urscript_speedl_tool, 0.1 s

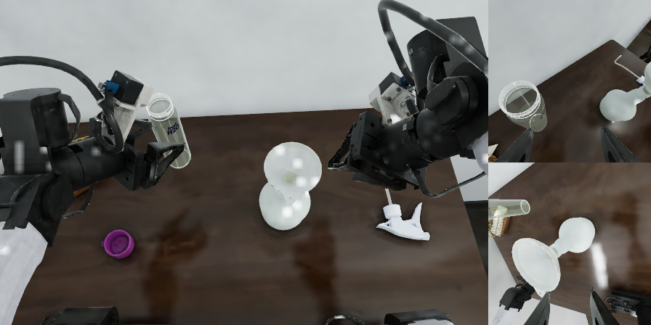R 137 490 224, -43 89 13, 87 45 -21, 37. L -132 509 284, 61 54 59, 75 -15 -64, 66. Camera 720, -1 90 43, 100 1 0

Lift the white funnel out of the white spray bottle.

speedl(in_tool([0.000, 0.000, 0.000, 0.00, 0.00, 0.00]), a=5) # right
rq_move(154) # right
speedl(in_tool([-0.058, 0.076, 0.178, -0.78, 0.38, 0.55]), a=5) # left
rq_move(73) # left
